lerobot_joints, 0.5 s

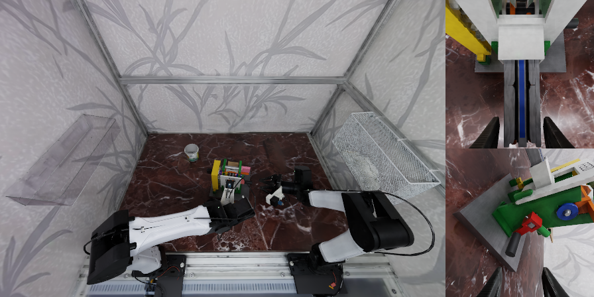R joints 5 93 30 22 -59 -107, 307 -134 97, 32 89 -33, 43 18 89, 44. L joints -68 86 58 -43 -28 -54, 192 38 121, 55 -9 -83, -17 -99 0, 47. Camera -51 61 800, 64 -1 -77, -1 -100 0
{"right_j1.pos": 5.1, "right_j2.pos": 93.2, "right_j3.pos": 30.0, "right_j4.pos": 22.1, "right_j5.pos": -59.5, "right_j6.pos": -106.5, "right_grip.pos": 47, "left_j1.pos": -67.7, "left_j2.pos": 85.5, "left_j3.pos": 57.8, "left_j4.pos": -43.0, "left_j5.pos": -28.1, "left_j6.pos": -53.8, "left_grip.pos": 50}

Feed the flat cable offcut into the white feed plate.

{"right_j1.pos": 5.1, "right_j2.pos": 93.2, "right_j3.pos": 30.0, "right_j4.pos": 22.1, "right_j5.pos": -59.5, "right_j6.pos": -106.5, "right_grip.pos": 47, "left_j1.pos": -68.4, "left_j2.pos": 85.5, "left_j3.pos": 57.0, "left_j4.pos": -42.1, "left_j5.pos": -28.4, "left_j6.pos": -54.3, "left_grip.pos": 49}
